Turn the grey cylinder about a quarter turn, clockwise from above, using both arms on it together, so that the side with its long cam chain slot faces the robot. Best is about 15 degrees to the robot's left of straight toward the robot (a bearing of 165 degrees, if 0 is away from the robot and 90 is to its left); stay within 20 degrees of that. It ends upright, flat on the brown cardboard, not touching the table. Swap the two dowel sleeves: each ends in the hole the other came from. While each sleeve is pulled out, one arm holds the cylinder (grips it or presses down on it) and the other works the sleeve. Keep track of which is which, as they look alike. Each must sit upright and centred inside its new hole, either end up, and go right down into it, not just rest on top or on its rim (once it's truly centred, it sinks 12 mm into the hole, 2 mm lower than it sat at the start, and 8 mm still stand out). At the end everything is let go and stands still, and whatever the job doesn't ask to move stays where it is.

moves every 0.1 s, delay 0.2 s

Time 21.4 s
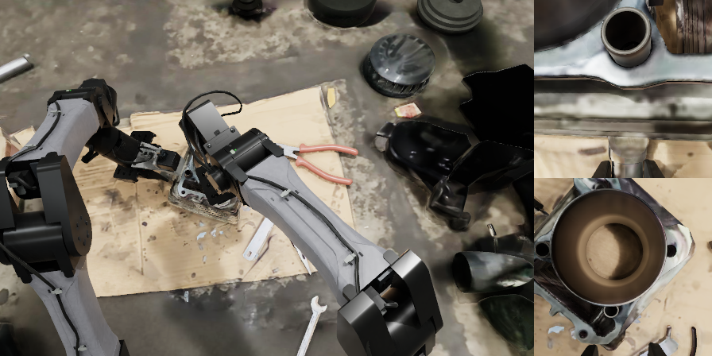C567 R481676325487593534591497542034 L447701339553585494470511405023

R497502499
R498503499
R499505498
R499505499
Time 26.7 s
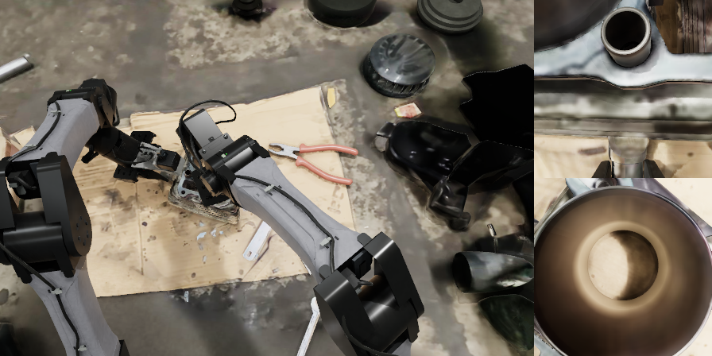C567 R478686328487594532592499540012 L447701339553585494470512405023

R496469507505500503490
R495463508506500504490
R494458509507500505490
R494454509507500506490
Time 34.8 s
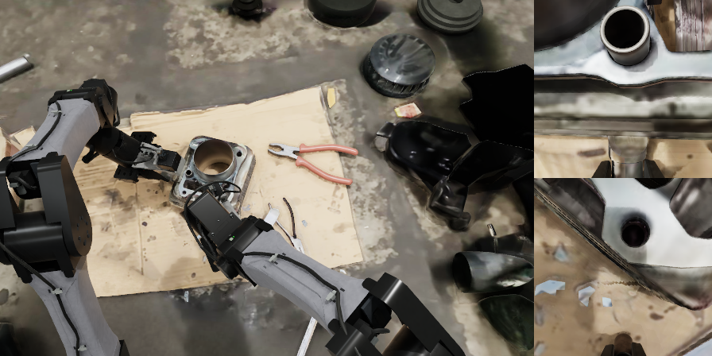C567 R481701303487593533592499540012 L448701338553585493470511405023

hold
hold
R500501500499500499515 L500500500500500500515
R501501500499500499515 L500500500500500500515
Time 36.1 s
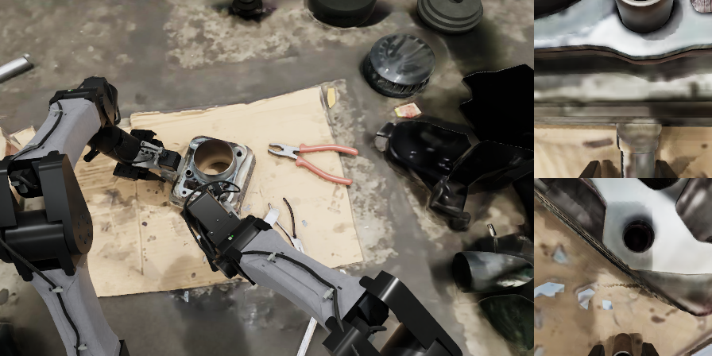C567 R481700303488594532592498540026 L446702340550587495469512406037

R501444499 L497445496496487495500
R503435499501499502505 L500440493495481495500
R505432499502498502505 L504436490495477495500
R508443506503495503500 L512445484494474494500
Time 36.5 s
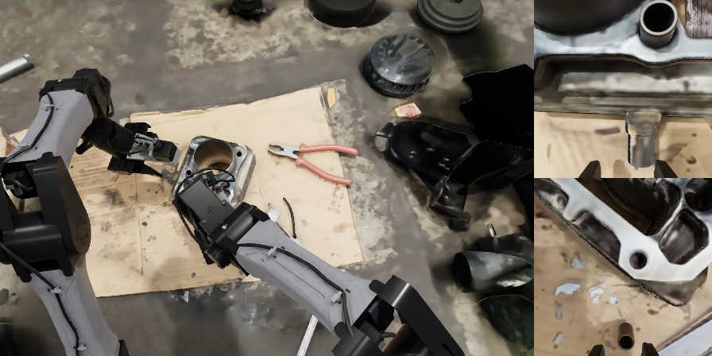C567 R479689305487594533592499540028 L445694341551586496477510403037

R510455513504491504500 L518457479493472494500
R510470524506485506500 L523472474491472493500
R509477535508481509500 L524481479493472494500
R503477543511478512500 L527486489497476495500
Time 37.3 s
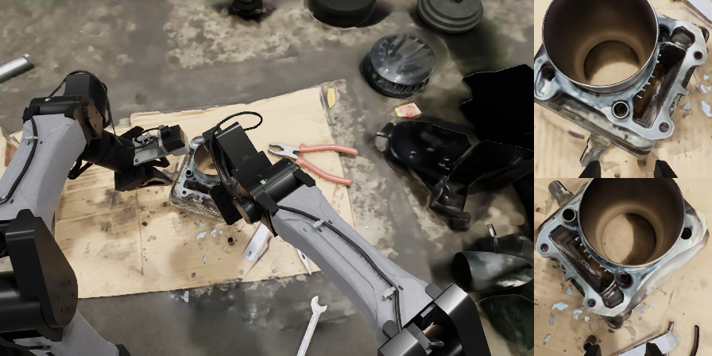C567 R485674321472588539582501558030 L454681330553584508520496402037

R490487533511481513500 L516494506504495497500
R491486539512481513500 L514493505504496498500
R488482540514479514500 L510491506505497498500
R487480535513481514500 L508491505505498498500
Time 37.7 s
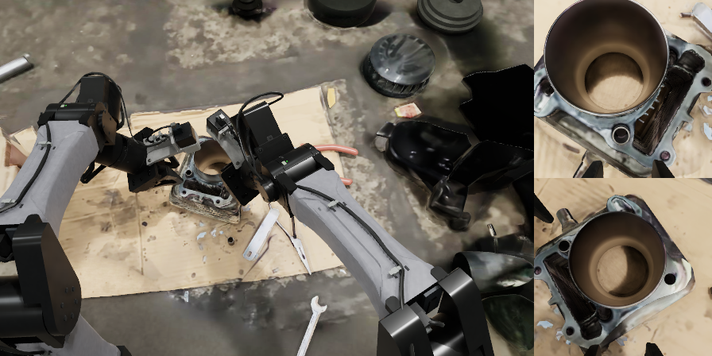C567 R485675329460583538572503569030 L458682331553584510525495403033

R487482533513483513500 L506491503505498498500
R484483528512484512500 L505491502504499498500
R482483528511485511500 L504491501504499498500
R486484522509489509500 L504490501504499498500
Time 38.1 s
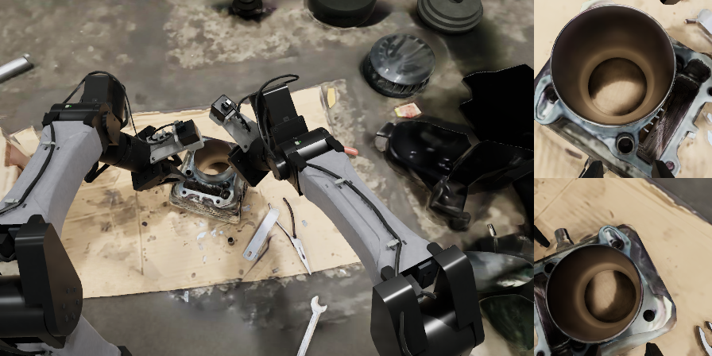C567 R484674339449577538562503578030 L459682332553584511527496404033

R488486518508492508500 L504490501504499498500
R487487514507494507500 L504491501504499499500
R487488515507494507500 L504492501503500499500
R486489515506495507500 L503496501
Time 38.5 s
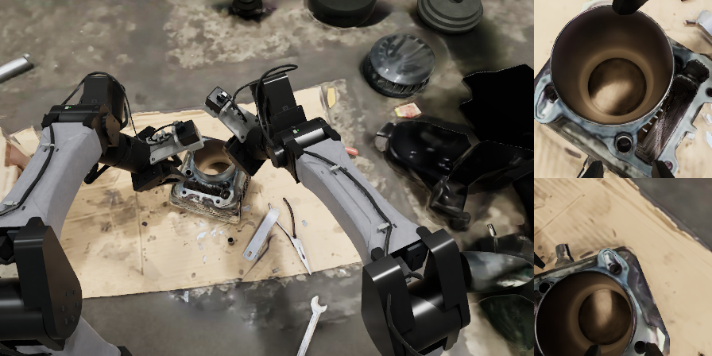C567 R481674343444574537557502582030 L459681332553584513527497404033

R486489513506495507500
R486488512506495506500
R486488512505495506500
R487487511505496506500
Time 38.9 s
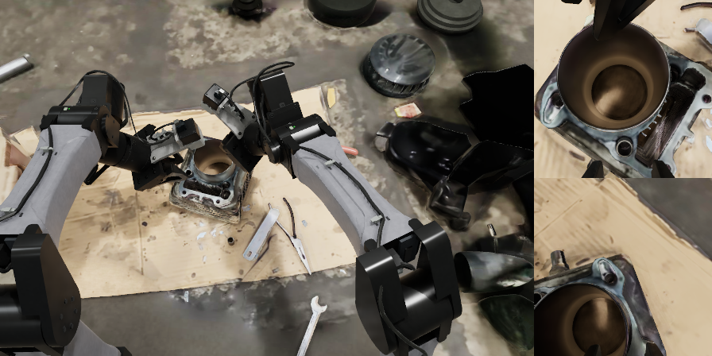C567 R480676345444574537557502582030 L460680332554583514527498404033

R490488508505496506500
R491489505504496506500
R491489505504496506500
R491489504504496506500
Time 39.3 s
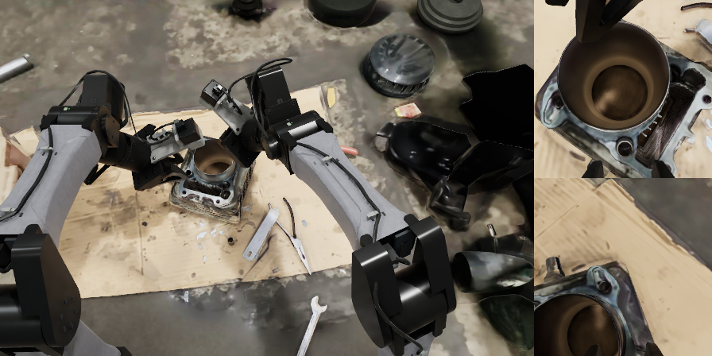C567 R479675347443573538557501582030 L460680332554583514527498404033

R491489504504496505500
R493490504504496505500
R495493504503497503500
R497495503502498502500
R499497502
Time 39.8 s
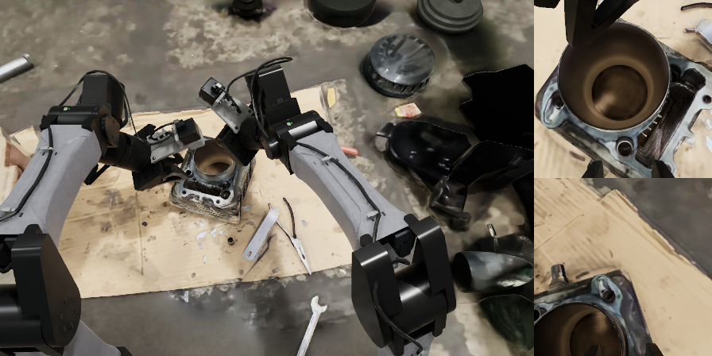C567 R477673348439570538554501584030 L460680332554583514527498404033

hold
hold
hold
R499503501 L503504503501501500500
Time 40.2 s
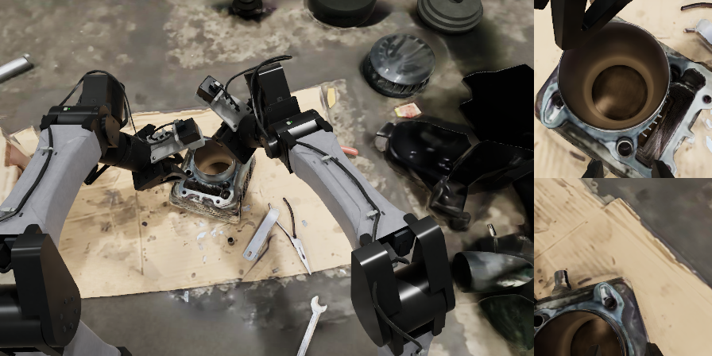C567 R476672348438568538553501585030 L460680332554583514527499404033

R497506502501501500500 L506508505
R496511503 L507513506
R496514503 L507516506
R497516500 L505516505500500500500
R498518497 L502516504499500500500
R499519495 L501516502
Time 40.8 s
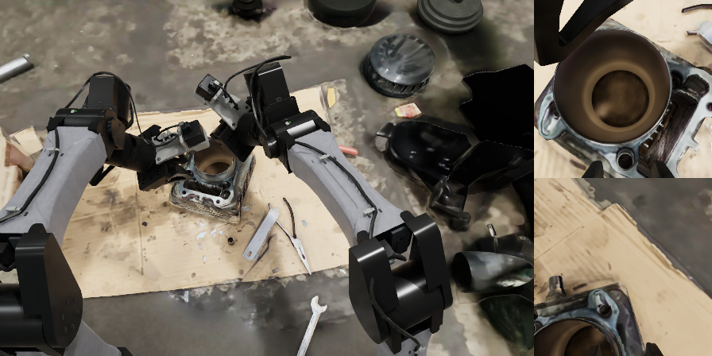C567 R475673350437567540553499585030 L462682333555582515526500403033

R500522494497501498500 L501515501497500500500
R501524493496501498500 L501513501
R501525492496501497500 L500511502
R501524491496501497500 L501508502
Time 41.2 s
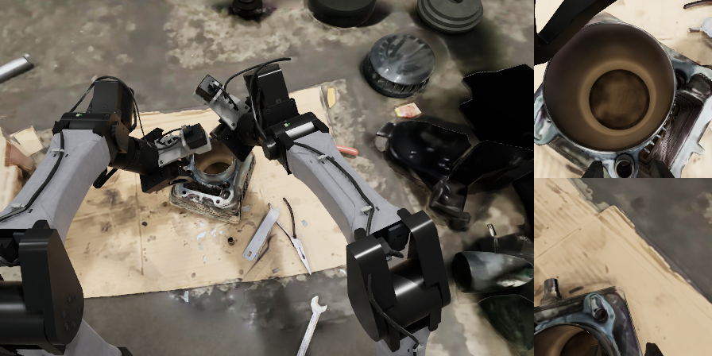C567 R475675351437566541553498585030 L462684332555583514525500403033

R501520492496501497500 L501507502
R501518492496501498500 L500507502
R501516492496501498500 L500507502
R501515492497501498500 L501505502
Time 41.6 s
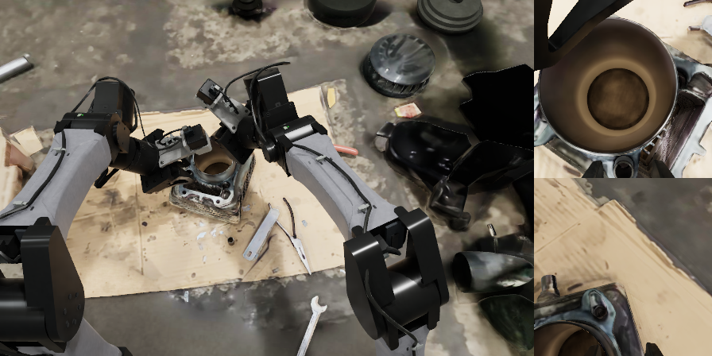C567 R475677351437566540553499585030 L462685332555583513525499403033

R501516492496501498500 L500503502
R501516492496501497500 L500500501
R501512493497501498500
R500508495
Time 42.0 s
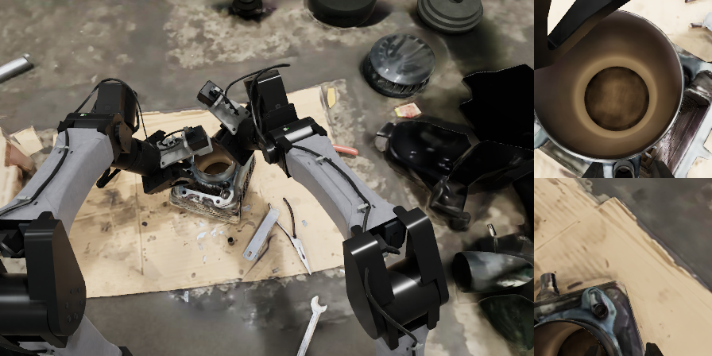C567 R475678350437567540553500585030 L462686333555583512525498403033

R502505498
R502500501
R501498502
R501498502
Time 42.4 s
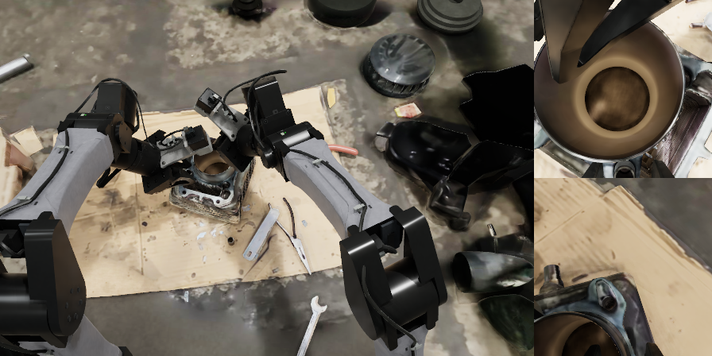C567 R475681348438569538553501585030 L462686333555583512525498403033

R501498501
R500498501
R500498501
R500498501
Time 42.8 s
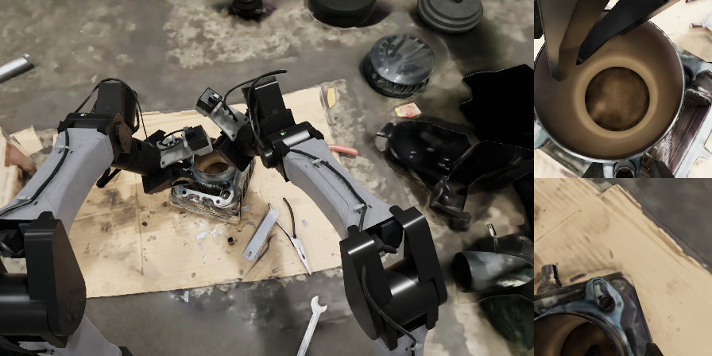C567 R475681349439569539554501584030 L462686333555583512525498403033

R500498501
R500498501
hold
R500498501500500500492 L500499501501500500492
R500498501500500500492 L500499501501500500492
R500498501500500500484 L500499501501500500484
R500498501500500500485 L500499500500500500484
R500498501500500500488 L500499500500500500487
R501498503501500500492 L500499500500500500490
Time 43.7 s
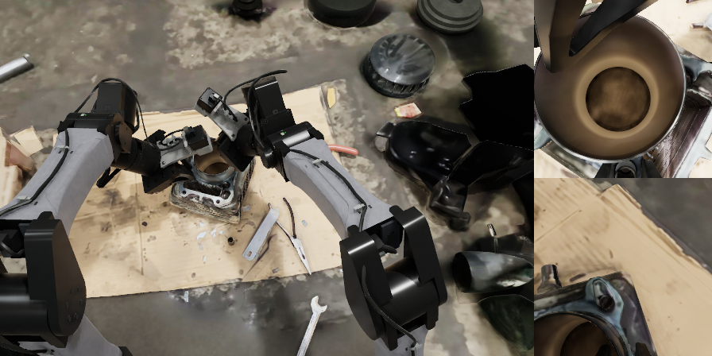C567 R474681348438569537553502585010 L462686333555583513525499403013

R502498503501501499495 L500499500500500500491
R502498503501501499495 L500499499500500500495
R501498503 L500500500500500500495
R501498502 L500500500500500500495
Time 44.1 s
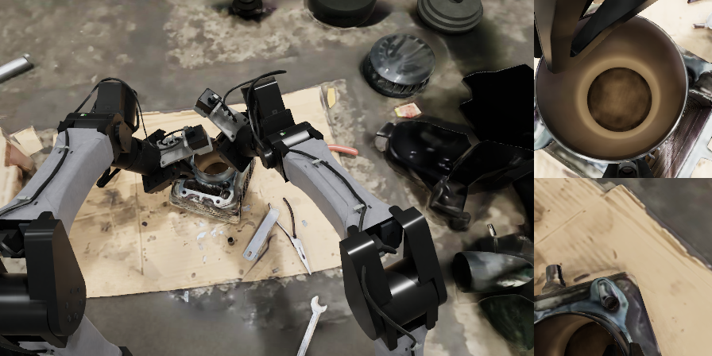C567 R474681348438569537553502585010 L462686333555583513525499403012

R501498502
R501498502
R501498502
R500498502
R500498502
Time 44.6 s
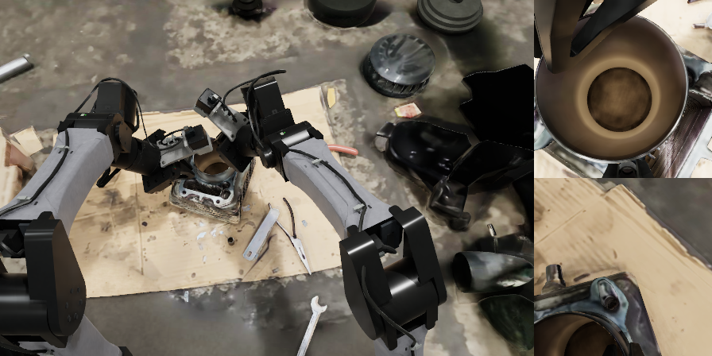C567 R474681348438569537553502585010 L462686333555583513525499403012

R500498501
R500498502
R500498502
R500498502
R500498501
R500498502
R500498502
R503507499498501499491 L501496501
R505515495496501497491 L501492501501500499490
R507521493494501496491 L501486503
R508526490492501494491 L502481504503500498490
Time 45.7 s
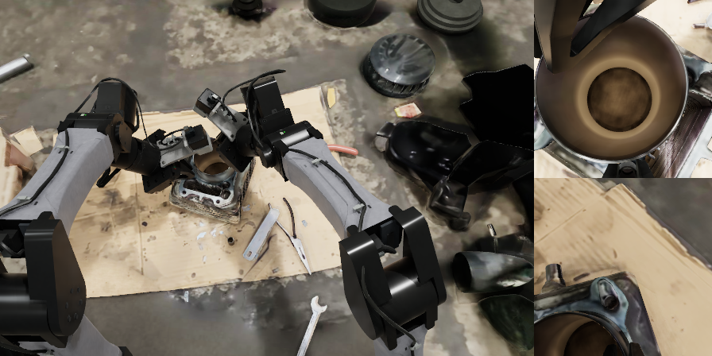C567 R474681348438569537553501585010 L462686333555583513525499403012

R509528489491501494491 L503475505503500498490
R509530488491501494491 L504469506504500497490
R509530488491501494491 L504463507505501496490
R508530488491501494491 L505457508506501495490
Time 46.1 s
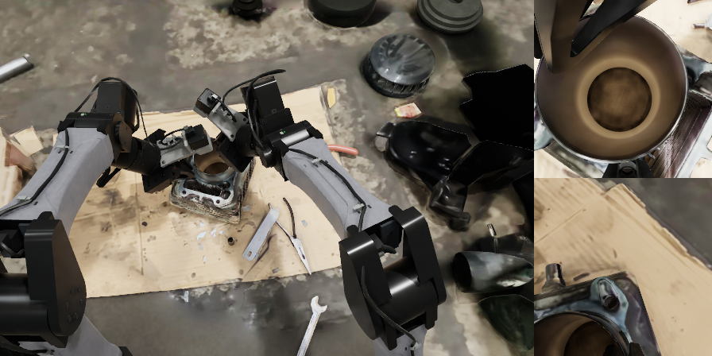C567 R474681348438569537553501585010 L462686333554583513525499403012

R508530488491501494491 L507453507507501494490
R508530487491501494491 L507450507507501494490
R506523490492500496491 L506453504507501494490
R504518492494500498491 L503468496502500496490
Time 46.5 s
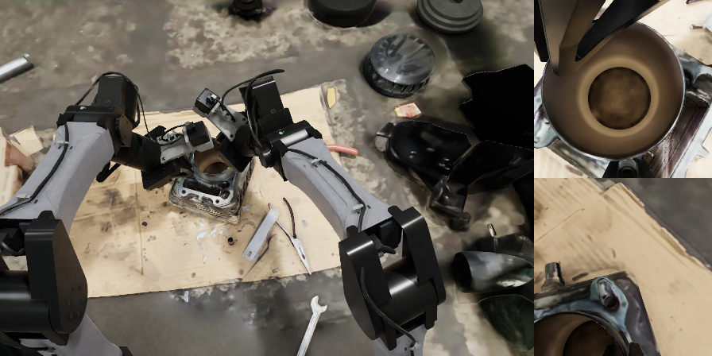C567 R474681348439570538553500585010 L463680335554583514525500403012

R503514494495500499491 L501481491
R503514494495500499491 L501484492
R502510495496500499491 L501485492498500499490
R501508496497500500491 L499486493
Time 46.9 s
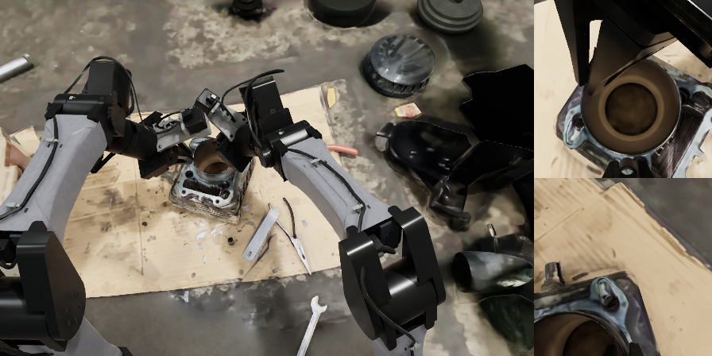C567 R474681348439570538553500585010 L464675336556581516525502403012

R500505497498500500491 L499487494
R499502498499500501491 L498489493499500500490
R499500499500500502491 L498490493498500501490
R498498500 L497489494
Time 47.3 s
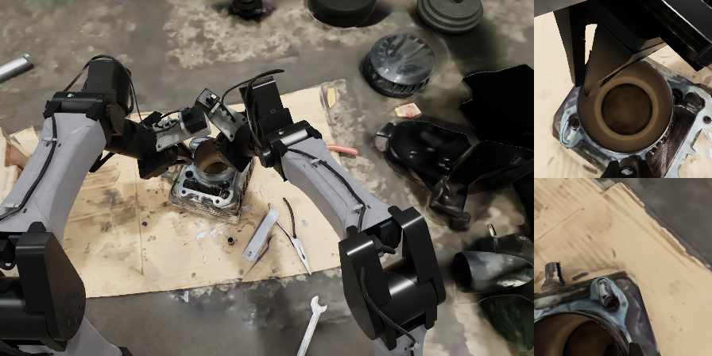C567 R474681348439570538553500585010 L464675335556582514525500403012

R498498500 L497490495
R498498500 L497492495
R498498500 L497493495
R498498500 L497493496
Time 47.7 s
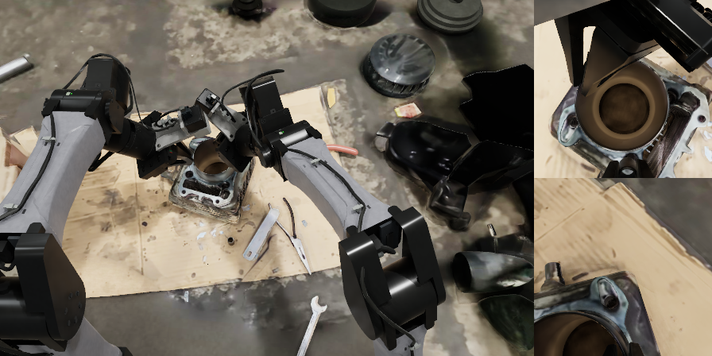C567 R474681348439570538553500585010 L464674335556582513525499403012

R498498500 L497493496
R498498500 L497493497
R498498500 L498494498
R498498500 L497495499
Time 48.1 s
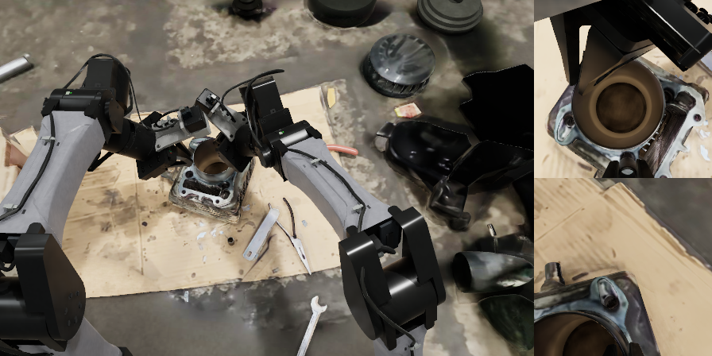C567 R474681348439570538553500585010 L464673334556582512525498403012

R498498500 L498496500
R499498500 L498498501
L498500501
L498501501
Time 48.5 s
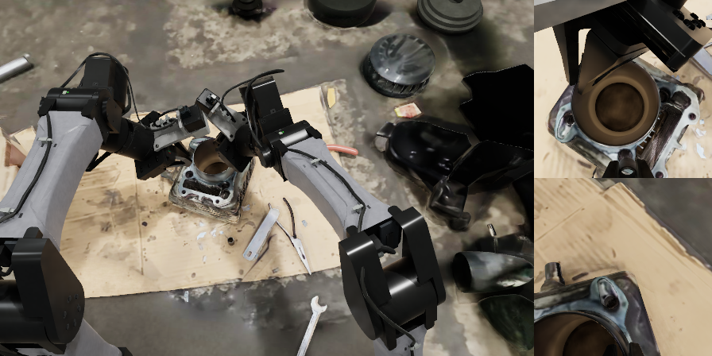C567 R474681348439570538553500585010 L463672333556582513525498403012

hold
hold
hold
hold
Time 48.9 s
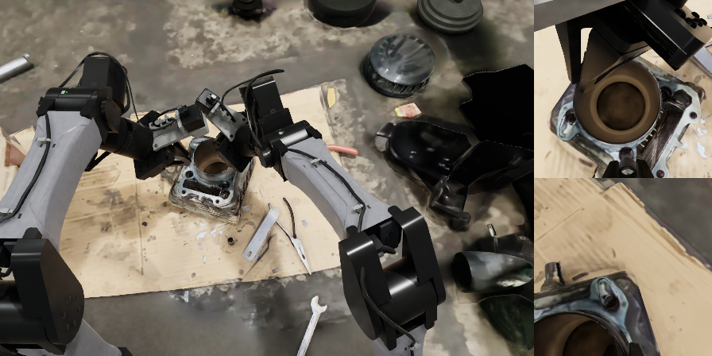C567 R474681348439570538553500585010 L463672334556582513525499403012

R499499500501500501525
R499499500500500501525
R499500499501499500519
R502505494499497497500
R503507493499496497500
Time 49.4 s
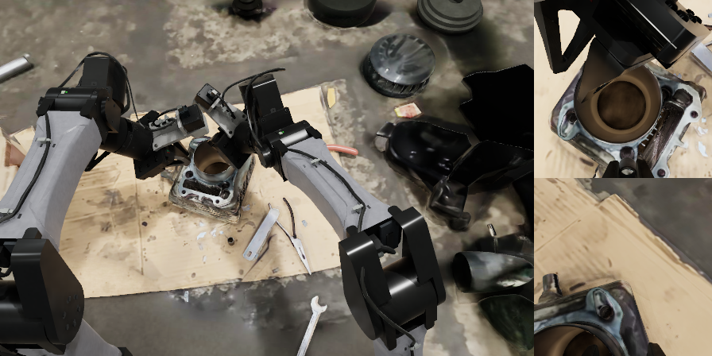C567 R473679350438567541556501583033 L463672334555582513525499403012

R503507492499496497500
R504504492498497497500
R504499492498497497500
R508489491498499498500 L501501499500497500490
